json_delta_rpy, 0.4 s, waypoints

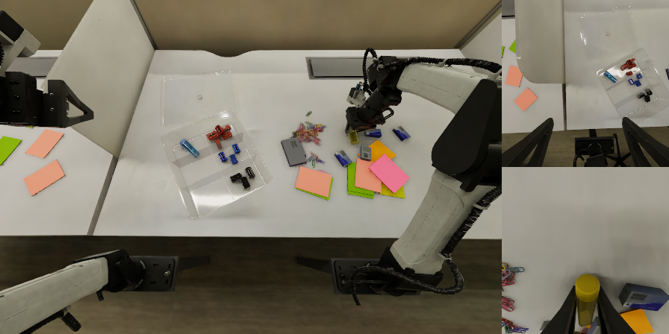R 444 -339 14, 7 0 -100, 8 -100 0, 26. L 275 348 296, 46 -2 -89, -3 -100 1, 94. Camera 57 5 554, 41 1 -91, 1 -100 -1

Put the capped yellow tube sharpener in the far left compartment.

{"right": {"position": {"x": 0.4, "y": 1.8, "z": 47.7}, "rotation": {"roll": 0.1, "pitch": -6.1, "yaw": -1.0}, "grip": 0.15}, "left": {"position": {"x": -0.1, "y": -0.1, "z": 0.1}, "rotation": {"roll": 0.0, "pitch": 0.0, "yaw": -0.1}}}
